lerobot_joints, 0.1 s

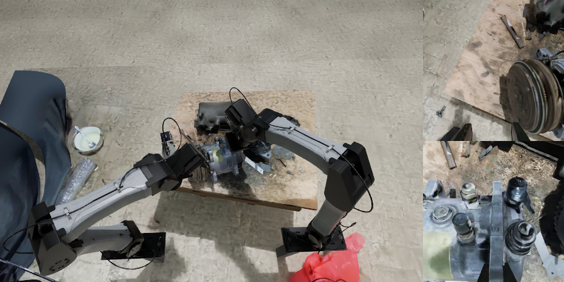R joints 40 101 82 -51 -1 20, 310 -47 144, 26 24 -94, 36 -92 -13, 13. L joints -54 69 58 -58 -32 -61, 221 156 187, 60 7 -79, 19 -98 6, 35. Camera -122 48 901, 51 -2 -86, -4 -100 0
{"right_j1.pos": 40.0, "right_j2.pos": 101.0, "right_j3.pos": 82.4, "right_j4.pos": -50.8, "right_j5.pos": -0.8, "right_j6.pos": 20.3, "right_grip.pos": 14, "left_j1.pos": -54.4, "left_j2.pos": 69.1, "left_j3.pos": 58.1, "left_j4.pos": -58.4, "left_j5.pos": -32.0, "left_j6.pos": -60.8, "left_grip.pos": 38}

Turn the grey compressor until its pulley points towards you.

{"right_j1.pos": 38.5, "right_j2.pos": 103.0, "right_j3.pos": 88.6, "right_j4.pos": -51.5, "right_j5.pos": -4.6, "right_j6.pos": 10.7, "right_grip.pos": 0, "left_j1.pos": -44.7, "left_j2.pos": 68.2, "left_j3.pos": 60.1, "left_j4.pos": -58.3, "left_j5.pos": -27.8, "left_j6.pos": -50.1, "left_grip.pos": 39}
